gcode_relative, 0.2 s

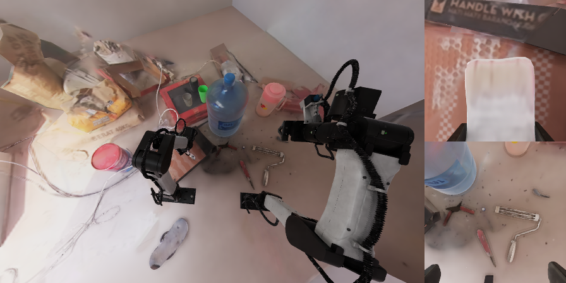R 279 -269 513, 48 2 -87, 3 -100 -1, 94. L 299 267 144, 19 44 -88, 78 -61 -14, 59. Camera 49 15 936, 36 5 -93, 8 -100 -3

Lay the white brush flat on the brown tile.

T2 G91 G1 X-6.2 Y-15.5 Z-24.6 A-1.3 B0.3 C-3.3 S17.8
